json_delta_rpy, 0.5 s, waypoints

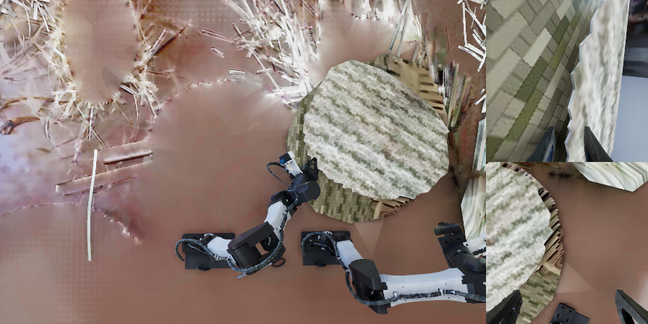R 78 -500 305, 20 -41 -89, -90 -43 -1, 93. L 311 -155 53, 69 -54 -49, 34 -36 87, 30. Camera 314 222 1143, 0 -10 -99, 1 -99 10

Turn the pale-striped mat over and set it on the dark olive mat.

{"right": {"position": {"x": -0.2, "y": 0.3, "z": 0.0}, "rotation": {"roll": 0.0, "pitch": 0.0, "yaw": 0.4}}, "left": {"position": {"x": -54.3, "y": 47.6, "z": 80.0}, "rotation": {"roll": -1.8, "pitch": 1.4, "yaw": 4.4}}}
